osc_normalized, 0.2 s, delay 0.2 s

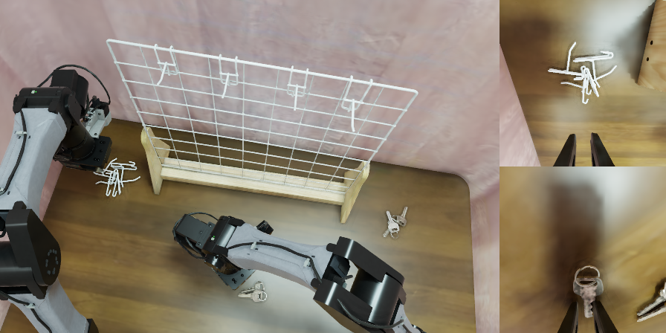R 173 35 13, -2 0 -100, -73 -68 1, 16. L 373 323 129, -1 1 -100, -17 -98 0, 16. Camera 16 2 947, 40 -1 -92, -1 -100 1

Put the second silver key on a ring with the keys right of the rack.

[-0.003, -0.003, -0.001, -0.001, -0.006, 0.000, 0.90, 0.000, 0.000, 0.000, 0.000, 0.000, 0.000, 0.63]
